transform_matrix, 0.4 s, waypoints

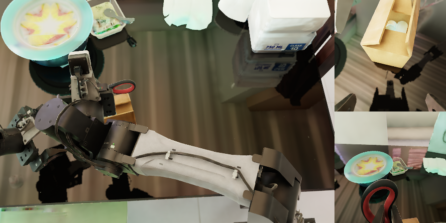R 329 124 262, 94 12 -31, 12 -99 -4, 9. L 258 233 100, 32 -63 -70, -89 -46 1, 92. Camera -4 -4 858, 38 -5 -92, -6 -100 4
right matrix: 0.312 0.117 0.943 0.329 -0.005 -0.992 0.125 0.124 0.950 -0.043 -0.309 0.262; gripper: 0.009
left matrix: 0.331 -0.886 0.324 0.258 -0.621 -0.463 -0.633 0.233 0.711 0.008 -0.703 0.100; gripper: 0.092

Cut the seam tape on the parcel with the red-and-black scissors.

right matrix: 0.282 0.099 0.954 0.324 -0.044 -0.992 0.116 0.110 0.958 -0.074 -0.275 0.299; gripper: 0.000
left matrix: 0.331 -0.886 0.323 0.258 -0.621 -0.463 -0.633 0.233 0.711 0.009 -0.703 0.099
